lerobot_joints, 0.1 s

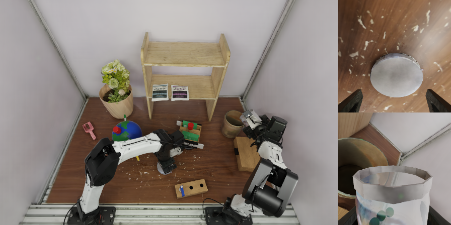R joints -33 84 51 3 -24 -57, 399 -479 172, 87 -8 -49, 27 -75 60, 78. L joints -55 118 92 -63 -1 4, 230 -15 45, 1 1 -100, -86 -51 -1, 93. Camera -125 -42 883, 64 0 -77, 0 -100 0
{"right_j1.pos": -32.6, "right_j2.pos": 83.6, "right_j3.pos": 50.9, "right_j4.pos": 3.2, "right_j5.pos": -24.4, "right_j6.pos": -56.9, "right_grip.pos": 83, "left_j1.pos": -55.1, "left_j2.pos": 118.4, "left_j3.pos": 91.6, "left_j4.pos": -62.9, "left_j5.pos": -1.1, "left_j6.pos": 4.1, "left_grip.pos": 99}

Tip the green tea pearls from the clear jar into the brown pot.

{"right_j1.pos": -30.3, "right_j2.pos": 83.7, "right_j3.pos": 56.3, "right_j4.pos": -7.5, "right_j5.pos": -17.4, "right_j6.pos": -62.9, "right_grip.pos": 68, "left_j1.pos": -53.8, "left_j2.pos": 113.7, "left_j3.pos": 91.6, "left_j4.pos": -62.5, "left_j5.pos": -6.9, "left_j6.pos": 9.5, "left_grip.pos": 100}
